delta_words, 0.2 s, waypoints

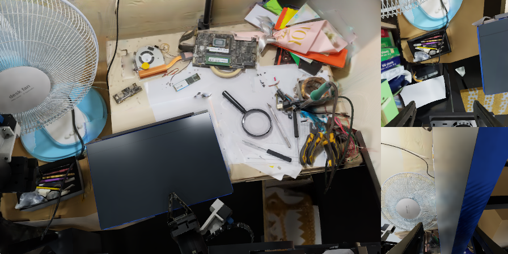R -37 809 122, -38 16 91, 12 98 -13, 59. L -352 672 151, 0 99 16, 100 0 3, 74. Camera 810, 0 93 36, 100 0 0

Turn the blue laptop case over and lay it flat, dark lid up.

R right 15 down 5 near 29 tipaway 2 ccw 4 tipright 11 open 1 L right 0 open 1
